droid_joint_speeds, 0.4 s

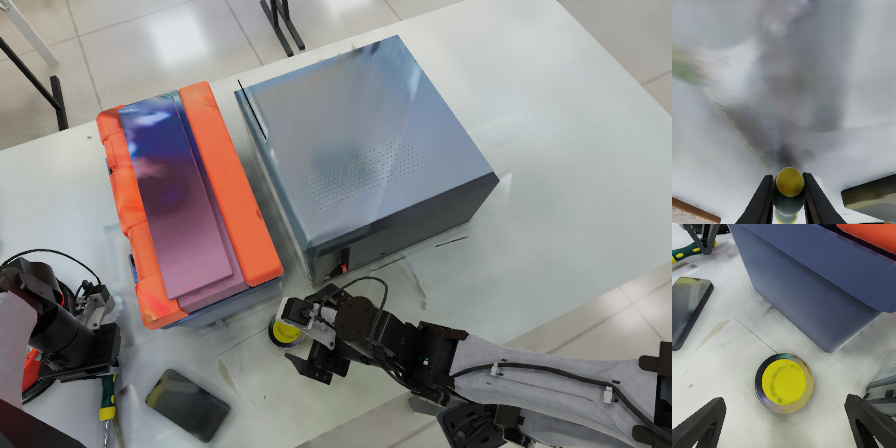R joints 43 77 25 16 -4 -3, 247 25 77, 53 60 -60, 74 -67 -1, 90. L joints 16 122 90 -70 -7 26, 325 348 26, -25 7 -96, -20 -98 -2, 23. Camera 135 15 713, 37 -16 -91, -40 -92 0

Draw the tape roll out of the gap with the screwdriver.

[0.00, 0.00, 0.00, 0.00, 0.00, 0.00, 0.02, 0.00, 0.00, 0.00, 0.00, 0.00, 0.00, 1.00]
